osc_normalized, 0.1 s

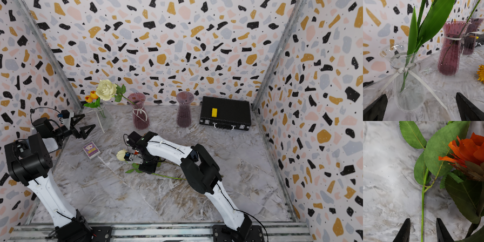R 277 74 51, 3 9 -100, 98 -21 0, 34. L 501 406 143, 73 -68 -9, -68 -73 0, 97. Camera -132 -60 888, 65 -2 -76, -1 -100 2

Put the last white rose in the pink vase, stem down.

[-0.003, 0.001, -0.027, 0.000, 0.000, 0.000, 0.30, 0.000, 0.000, 0.000, 0.000, 0.000, 0.000, -1.00]
